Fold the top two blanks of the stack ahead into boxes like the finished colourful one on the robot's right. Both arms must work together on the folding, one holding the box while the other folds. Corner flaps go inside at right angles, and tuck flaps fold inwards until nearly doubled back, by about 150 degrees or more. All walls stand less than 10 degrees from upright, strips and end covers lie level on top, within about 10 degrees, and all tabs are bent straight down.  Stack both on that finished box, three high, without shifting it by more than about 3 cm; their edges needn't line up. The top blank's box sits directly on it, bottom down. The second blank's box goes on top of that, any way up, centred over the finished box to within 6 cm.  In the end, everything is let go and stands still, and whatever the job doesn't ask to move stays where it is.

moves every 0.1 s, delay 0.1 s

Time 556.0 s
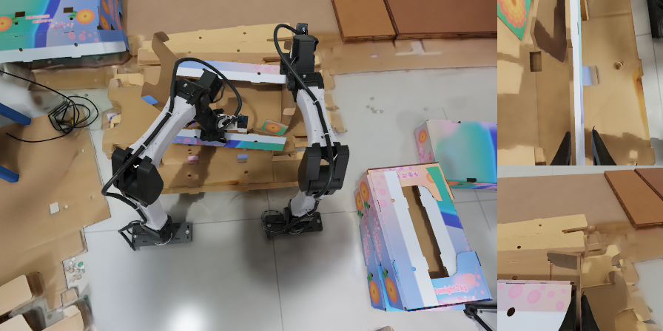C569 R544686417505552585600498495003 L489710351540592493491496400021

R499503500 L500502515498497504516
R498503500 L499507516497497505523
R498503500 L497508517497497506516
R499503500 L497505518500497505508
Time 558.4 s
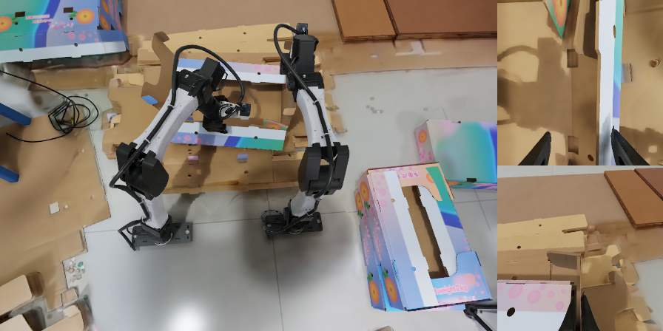C569 R544686417505552585600498495003 L489707363536593507494509401055

R498503500
R498503500
R498503500
R499503500 L501482492500500500485
R498503500 L502463484500500500485
R498503500 L511464472508500498475
R498503500 L521475464516501495482
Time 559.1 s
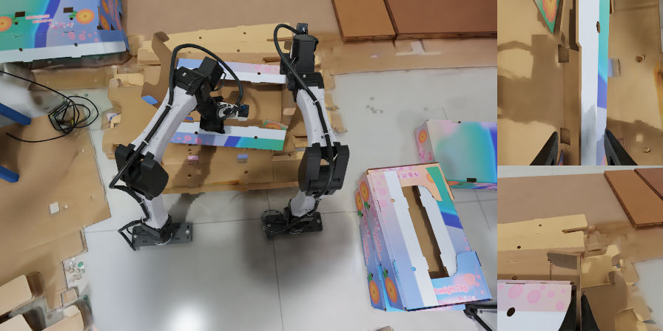C569 R544686417505552585600498495003 L487703360534594505494508400037

R498503500 L524494456519501496485
R499503500 L522508460520499497493
R498503500 L518517468521497498490
R498503500 L515520470522496500493
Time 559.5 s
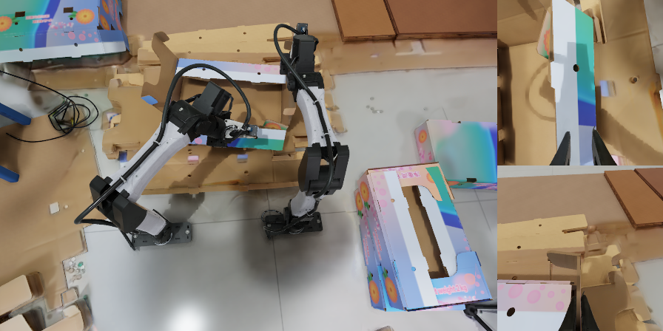C569 R544686417505552585600498495003 L497698347544585528490536407017

R498503500 L514519473523495500492
R498503500 L513517475524494499495
R498503500 L510520480525494499500
R498503500 L508522484526494499500
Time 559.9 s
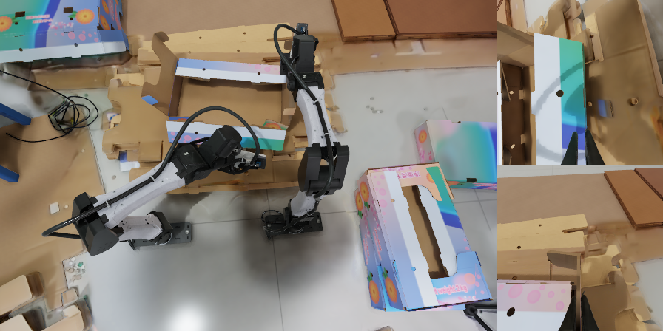C569 R544686417505552585600498495003 L505703336550571550491561422005

R498503500 L501532496527494500494
R498503500 L496539505528495501494
R498503500 L491548510528496503500
R498503500 L491552510528499505500
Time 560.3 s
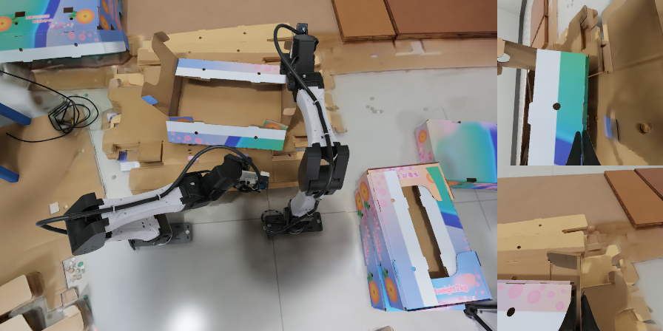C569 R544686417505552585600498495003 L509711334556545570501584445000

R498503500 L493552522522500509500
R498503500 L494554533516500514500
R498503500 L497538525509501513500
R498503500 L500526509503503511500
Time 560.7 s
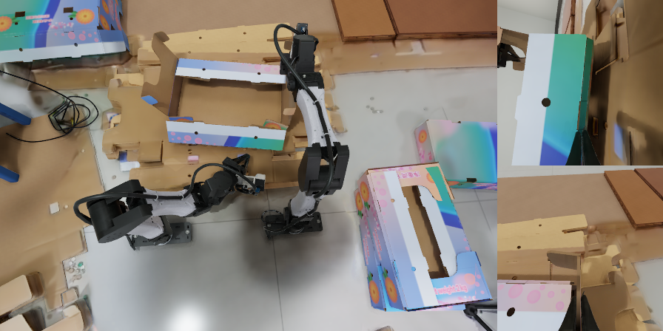C569 R544686417505552585600498495003 L507722343554524581504595469000

R498503500 L504514498500504507500
R498503500 L504509499499502504500
R498503500 L503509499498501503500
R498503500 L503509499498501502500
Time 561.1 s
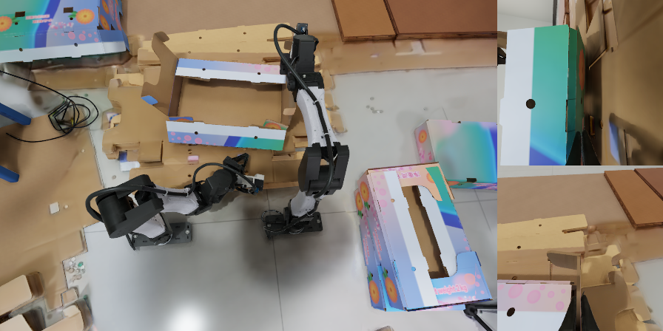C569 R544686417505552585600498495003 L507725344554526580497596471000

R498503500 L503507500
R498503500 L503505500
R498503500 L503500500
R498503500 L502499501
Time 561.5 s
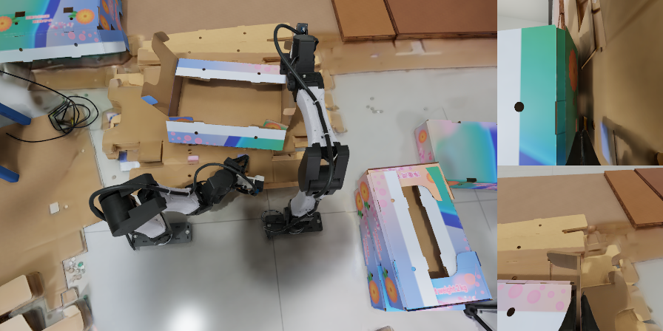C569 R544686417505552585600498495003 L507728344554528580495595470000

R498503500 L502497501
R498503500 L502497501
R498503500 L502497501
R498503500 L502497501
R498503500 L502497501
R498503500 L501498501
R498503500
